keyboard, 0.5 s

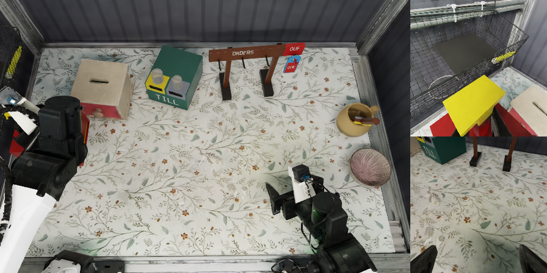R 224 820 224, -31 51 81, 93 0 36, 91. L -379 614 314, -74 31 60, 63 0 78, 21. Camera 928, 1 92 40, 100 -1 0

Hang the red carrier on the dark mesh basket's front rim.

L> a22 r10 k1 l4 x21
